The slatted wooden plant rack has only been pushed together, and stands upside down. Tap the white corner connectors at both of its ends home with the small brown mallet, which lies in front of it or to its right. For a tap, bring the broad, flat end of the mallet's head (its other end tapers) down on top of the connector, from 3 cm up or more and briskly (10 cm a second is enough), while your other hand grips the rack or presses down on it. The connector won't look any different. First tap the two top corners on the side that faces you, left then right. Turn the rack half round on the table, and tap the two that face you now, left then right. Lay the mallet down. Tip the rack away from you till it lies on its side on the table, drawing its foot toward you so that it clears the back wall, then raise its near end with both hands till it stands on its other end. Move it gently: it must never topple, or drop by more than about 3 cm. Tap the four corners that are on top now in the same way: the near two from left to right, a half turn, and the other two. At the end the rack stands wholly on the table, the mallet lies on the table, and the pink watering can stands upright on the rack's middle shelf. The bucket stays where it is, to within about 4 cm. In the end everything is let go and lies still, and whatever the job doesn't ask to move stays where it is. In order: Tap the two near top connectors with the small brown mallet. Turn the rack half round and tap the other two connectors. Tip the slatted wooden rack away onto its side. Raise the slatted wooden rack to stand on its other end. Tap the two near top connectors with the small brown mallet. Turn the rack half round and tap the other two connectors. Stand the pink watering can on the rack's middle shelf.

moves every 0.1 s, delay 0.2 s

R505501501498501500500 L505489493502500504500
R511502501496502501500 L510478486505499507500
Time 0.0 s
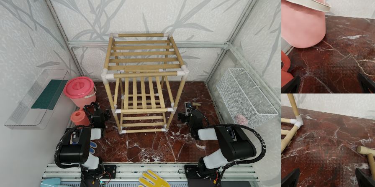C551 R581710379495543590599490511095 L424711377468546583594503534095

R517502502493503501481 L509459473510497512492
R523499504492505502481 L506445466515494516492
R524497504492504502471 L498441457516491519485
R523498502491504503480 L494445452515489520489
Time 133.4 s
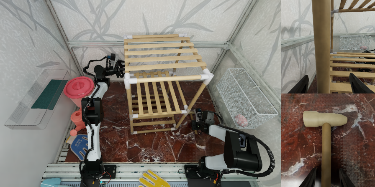C551 R600726358499585553600502500040 L480641419596485522521497402067

R500467506503500500500 L468506498494479490500
R500463510505500499500 L477508500491478486500
R500463510506500499500 L482508499490475484500
R500463509506499500500 L483505498491473484500
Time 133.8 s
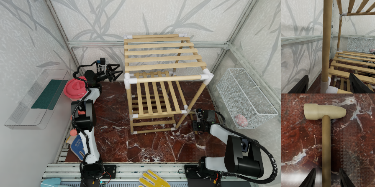C551 R600723355499587549600501499040 L468642415590482539537491408067

R500465509505500500500 L482506496491471485494
R500465509505500500500 L481508494491470486494
R500466510506499500500 L479512492490470487494
R499467509506499500500 L476516491489469487500
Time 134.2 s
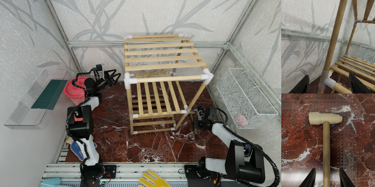C551 R600717356500587549600501499040 L464645411575477562556473422064

R499467509506499500500 L473519490488469487500
R499467509507499500500 L471521488488469487500
R499467510507499500500 L469522485488469486495
R499467509507499500500 L468523483487469486495
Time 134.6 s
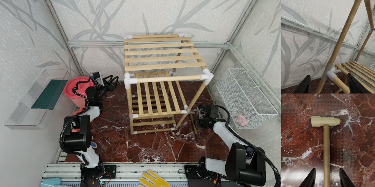C551 R600713356500588548600501499040 L459649404553478582571459443060

R499466510507499500500 L467525482487470484495
R499466510507499500500 L466527480487470484500
R499470510507499500500 L465532478486470483500
R499475509507499500500 L465536476486470483500
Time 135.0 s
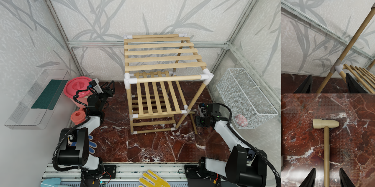C551 R600708356500588548600501499040 L451653396526483595578446469054

R499478508507499500500 L464538473487469483500
R499479509508499500500 L464540471487469484500
R499478510508499500500 L463541468488468485500
R499478511509499500500 L463540465488467486500
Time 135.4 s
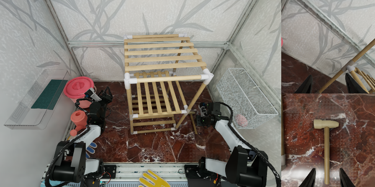C551 R600707355500588547600501499040 L443661387497492600574433497054

R499480510508499500500 L463541461489466488500
R499487507505499501500 L463542458490465489500
R498494505503499501500 L463545456490464491500
R499498503 L463547456490464491500
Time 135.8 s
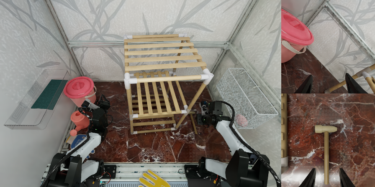C551 R600702357500586552600500499040 L435669376469503595563425522054

R499500502 L463548455491464491500
R500500502 L463550454491464491500
L463551453493464491500
L464552452494465492500
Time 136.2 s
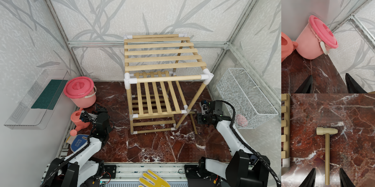C551 R600701358499585553600501500040 L426680363442514580545423545054

L463552449496465494500
L462552446497464495500
L463543447498467498500
L464535449500470500500
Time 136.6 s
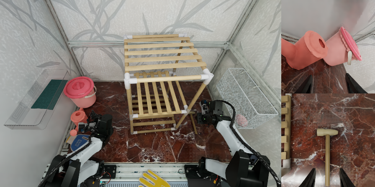C551 R600701358499584554600501500040 L416693352422524559520421558054

L468523460502476502500
R500502499 L471518468501482503500
R500502499 L481511478499488504500
L490505488499493504500
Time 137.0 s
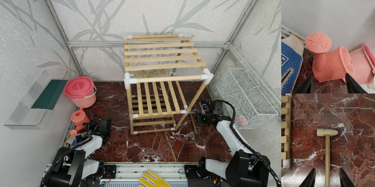C551 R600701358499584554600501500040 L405704339410527534499420561053

L496502494499496504500
L497502495498497504500
L497502494497497504500
L497503493496497504500
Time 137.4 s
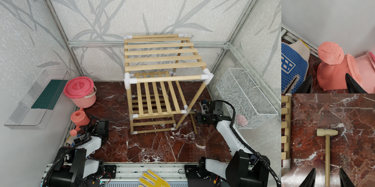C551 R600701358499584554600501500040 L403704337409527532496419559053

L497503493497497503500
L498502495498498502500
L499501496
L499501497
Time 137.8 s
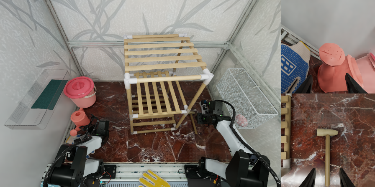C551 R600701358499584554600501500040 L403705336408525529497420560053

L500501498
hold
hold
hold
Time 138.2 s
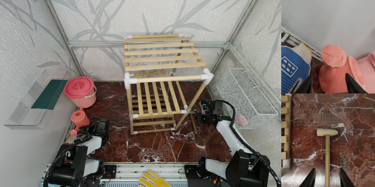C551 R600701358499584554600501500040 L402705335407524528497421561053

hold
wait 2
L489502504
L478504507
L473506510
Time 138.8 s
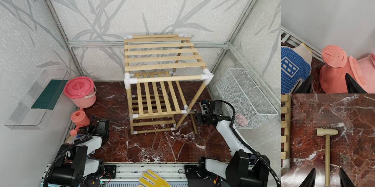C551 R600701358499585553600501500040 L402705335407524528497421561053

L477503519501504499500
L484498524504506499500
L487496523505506500500
L492496519504506500500
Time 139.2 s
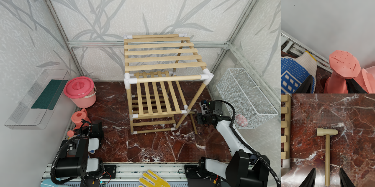C551 R600701358499585553600501500040 L393709334406526521494423564053

L495496515504506500500
L499496512504505500460
L500497509503504499460
L501499507501504499465
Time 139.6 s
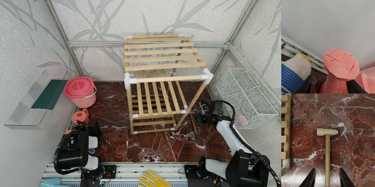C551 R600701358499585553600501500040 L390708337406525523495422562044

L501500506501503499474
L501500506501503499474
L501500506501503499474
L509491503501504499490
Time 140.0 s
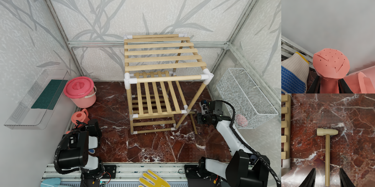C551 R600701358499585553600501500040 L390708338406525525496421562027

L517481500501505500490
L525476497501511500490
L530477495500517501490
L528484498497520501490
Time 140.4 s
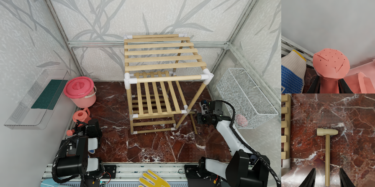C551 R600701358499585553600501500040 L393704339408525531499420560027

L526490506494522502490
L525482523493524502490
L525472534493525501490
L525457542495526500490
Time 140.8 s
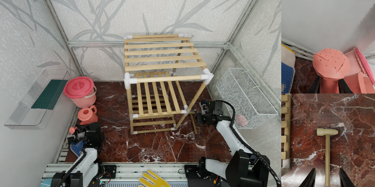C551 R600701358499585553600501500040 L402696340416522550512418555027

L525443549499527499490
L525440547500527499490
L525442544499528499490
L525448540499528500490
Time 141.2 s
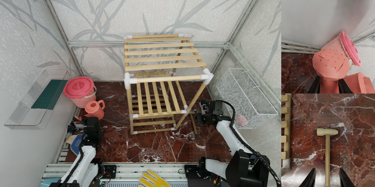C551 R600701358499585553600501500040 L409682354434525571528420554027

L525452537499529500490
L527457534500529500490
L528456531501530500490
L529451531503530500490
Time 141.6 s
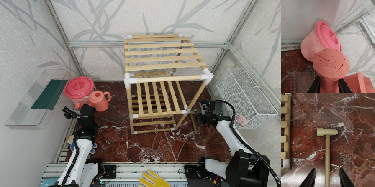C551 R600701358499585553600501500040 L414670364452527583539421548027

L529448530504531500490
L530445530504531500490
L531444528504531499490
L531445527503531499490
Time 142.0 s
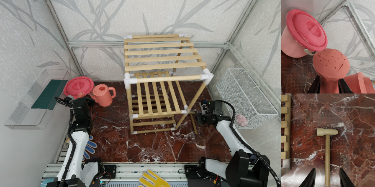C551 R600701358499585553600501500040 L420659373476529593550422538027

L529447525503531499490
L527451523503531500490
L526454520503531500490
L525460515503529500490
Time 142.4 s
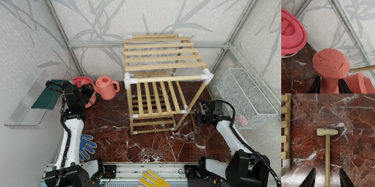C551 R600701358499585553600501500040 L426645383502529596557421523027

L525463511503526499490
L528469506504522499490
L531473503504518499490
L524479500504513500490
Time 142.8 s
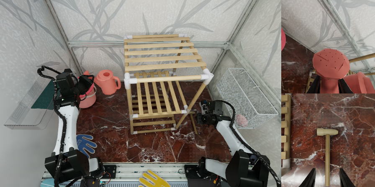C551 R600701358499585553600501500040 L431635390526529592560420508027

L516482499504508500490
L511484499504505500490
L508484500504503500490
L507483500505503500490
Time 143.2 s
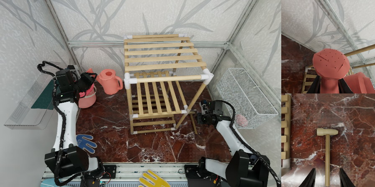C551 R600701358499585553600501500040 L435633390536529589560420502027

L506483501505502500490
L505484501505502500490
L503488501504501500490
L501493501
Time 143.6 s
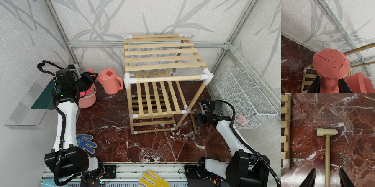C551 R600701358499585553600501500040 L436632390538528588560420500027

L500496501
L500498501
hold
hold
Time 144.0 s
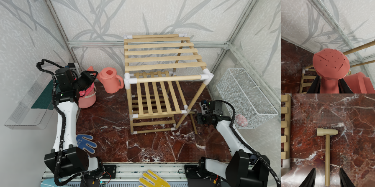C551 R600701358499585553600501500040 L437630390538526589560420497027

hold
hold
hold
hold
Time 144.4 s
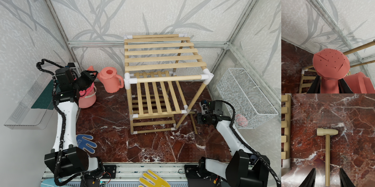C551 R600701358499585553600501500040 L437629390538525589560420497027

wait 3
L512501503501502503490
L524501506503504505490
L542502510504507505490
L550503513504508505490
L554507516502509504490
L554510518500508503490
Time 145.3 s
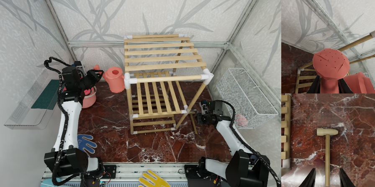C551 R600701358499585553600501500040 L448628391544524586561421490027

L553509519500508502490
L553502518502507502490
L554495517504507501490
L555494516504507500490
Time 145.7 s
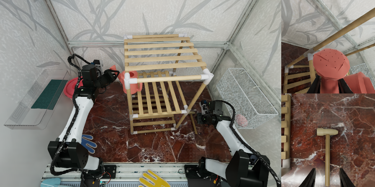C551 R600701358499585553600501500040 L469633396556527579561423483027

L553495516503507500490
L551497516503507500490
L544499514503505500490
L539500511503503500490
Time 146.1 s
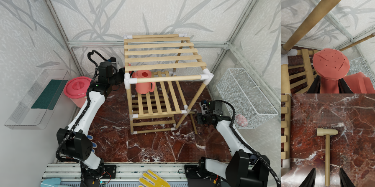C551 R600701358499585553600501500040 L490634399565526572559423474027

L523507508
L509511507
L498513507502497500490
L495517506
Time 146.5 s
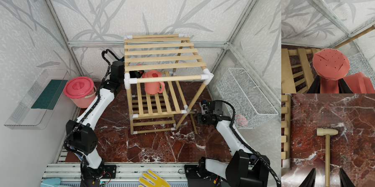C551 R600701358499585553600501500040 L503636401570525567557424469027

L495512504
L495510503
L495510502499498501527
L494510501499498501527
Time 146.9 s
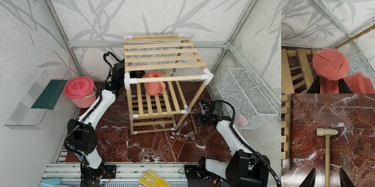C551 R600701358499585553600501500040 L504638402569523568556424468027

L494510501498498502522
L494509501
L494507501
L494507501
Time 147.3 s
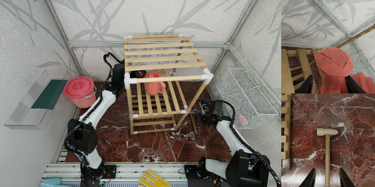C551 R600701358499585553600501500040 L504639402569522568556424468052

L487504493
L480501484
L471493473
L467484464
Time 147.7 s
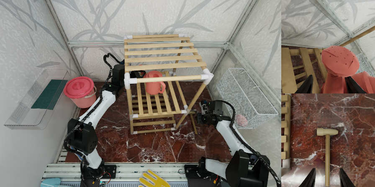C551 R600701358499585553600501500040 L503641402568524569557424470052

L469479470
L472480479501503500500
L478487489499504501500
L481492494498504501500
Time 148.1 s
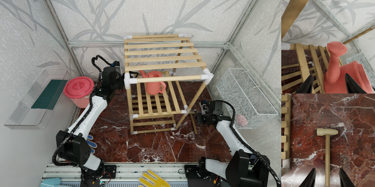C551 R600701358499585553600501500040 L491635394566522572558424470052

L491491494499504501500
L498489494500504500500
L503491493501504500500
L503492494501504500500
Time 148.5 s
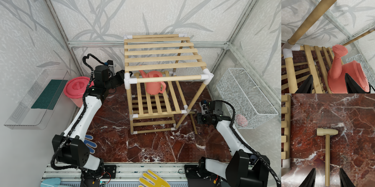C551 R600701358499585553600501500040 L484634394566524571558424472052

L503491495501503500500
L502491495501503501500
L502492497
L501495498
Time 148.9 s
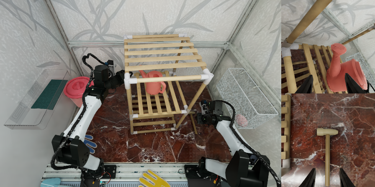C551 R600701358499585553600501500040 L485634393567525570558423471052

hold
hold
hold
hold
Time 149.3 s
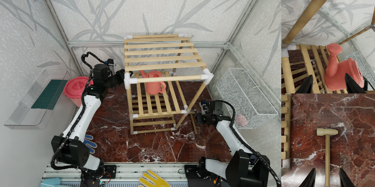C551 R600701358499585553600501500040 L485632392568524569558424470052

hold
hold
hold
hold
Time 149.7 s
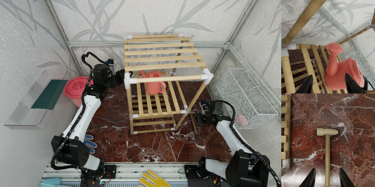C551 R600701358499585553600501500040 L485632392568524569558424470052

hold
hold
hold
hold
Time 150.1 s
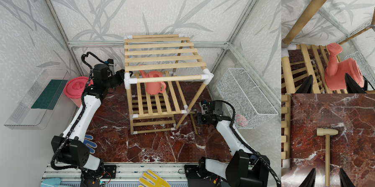C551 R600701358499585553600501500040 L485632392568524569558424470052

hold
hold
hold
hold
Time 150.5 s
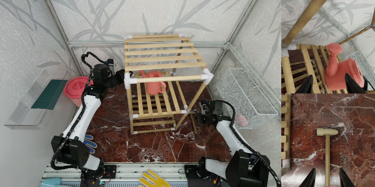C551 R600701358499585553600501500040 L485632392568524569558424470052

done
